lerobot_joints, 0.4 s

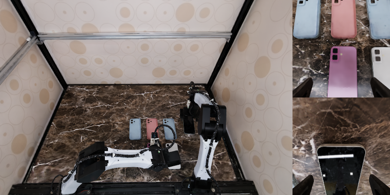R joints -6 124 93 -59 1 -1, 406 -352 30, -1 -1 -100, -10 -100 1, 94. L joints -78 125 96 -55 -36 -78, 178 -104 74, 59 3 -81, 1 -100 -2, 94. Camera -130 -54 900, 64 -2 -77, -1 -100 1
{"right_j1.pos": -6.4, "right_j2.pos": 124.3, "right_j3.pos": 93.4, "right_j4.pos": -59.3, "right_j5.pos": 0.7, "right_j6.pos": -0.8, "right_grip.pos": 100, "left_j1.pos": -78.5, "left_j2.pos": 124.6, "left_j3.pos": 95.9, "left_j4.pos": -55.3, "left_j5.pos": -35.6, "left_j6.pos": -77.5, "left_grip.pos": 100}

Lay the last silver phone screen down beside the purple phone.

{"right_j1.pos": -6.5, "right_j2.pos": 125.1, "right_j3.pos": 90.5, "right_j4.pos": -56.0, "right_j5.pos": 0.6, "right_j6.pos": -0.9, "right_grip.pos": 100, "left_j1.pos": -78.5, "left_j2.pos": 124.6, "left_j3.pos": 95.9, "left_j4.pos": -55.4, "left_j5.pos": -35.6, "left_j6.pos": -77.5, "left_grip.pos": 100}
